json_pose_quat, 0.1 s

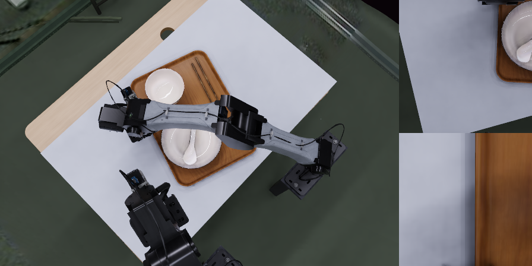R 437 28 16, 20 -17 -97, -32 -94 10, 32. L 212 174 292, 46 -13 -88, -26 -97 1, 28. Camera 92 154 1175, 18 -18 -97, -72 -70 0
{"right": {"position": [0.437, 0.028, 0.016], "rotation": [0.067, 0.979, -0.155, 0.112], "gripper": 0.032}, "left": {"position": [0.212, 0.174, 0.292], "rotation": [0.035, 0.961, -0.126, 0.246], "gripper": 0.028}}

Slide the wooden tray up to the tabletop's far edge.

{"right": {"position": [0.433, 0.021, 0.016], "rotation": [0.077, 0.979, -0.154, 0.107], "gripper": 0.000}, "left": {"position": [0.212, 0.174, 0.291]}}
